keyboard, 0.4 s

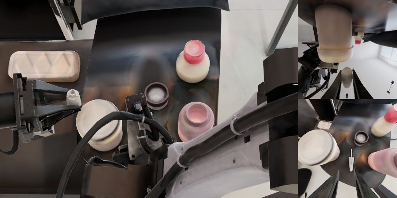R -42 654 205, -16 75 64, 98 3 22, 33. L -156 601 268, 96 18 20, -21 2 98, 22. Camera 1328, -4 91 41, 100 5 0

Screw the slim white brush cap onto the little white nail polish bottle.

R> a1 r1 L> w1 x22
